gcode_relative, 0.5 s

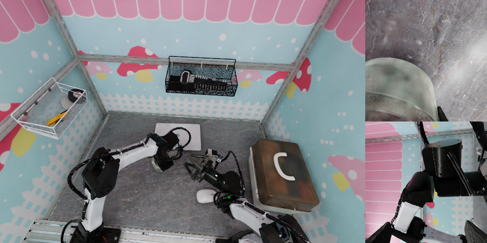R 265 -68 255, 47 87 16, 3 16 -99, 84. L 328 52 58, 7 -6 -100, -78 -62 -2, 18. Camera -74 -62 874, 67 4 -74, 8 -100 1

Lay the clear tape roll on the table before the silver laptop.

T1 G91 G1 X0.0 Y0.0 Z0.0 A-0.2 B-0.3 C0.0 S85.1
T2 G91 G1 X-2.7 Y1.2 Z-6.7 A0.3 B0.8 C0.0 S0.0
